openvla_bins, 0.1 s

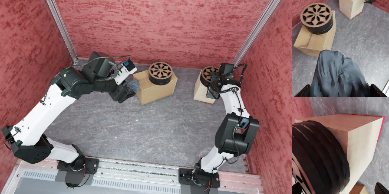R 374 -64 935, 12 -6 99, -20 98 9, 96. L -75 -37 678, 57 6 82, 57 69 -45, 74. Camera 904, 3 -56 -83

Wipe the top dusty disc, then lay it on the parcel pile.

126 132 123 129 128 128 255 128 128 128 128 128 128 86
